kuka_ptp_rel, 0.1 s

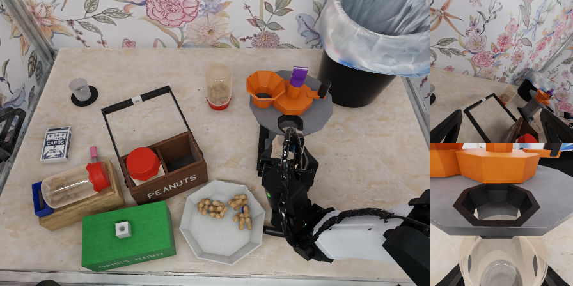R joints 44 98 28 46 50 17, 347 -145 96, 96 -14 -25, -14 -99 3, 72. L joints 43 80 32 61 74 -46, 323 392 261, 86 -51 7, -46 -70 55, 92. Camera 3 -1 710, 51 3 -86, 3 -100 -2

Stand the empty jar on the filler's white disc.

R: PTP_REL {A1 -0.43, A2 0.49, A3 0.48, A4 0.12, A5 -0.24, A6 -0.07}
R: GRIP(66.0)
L: GRIP(91.4)
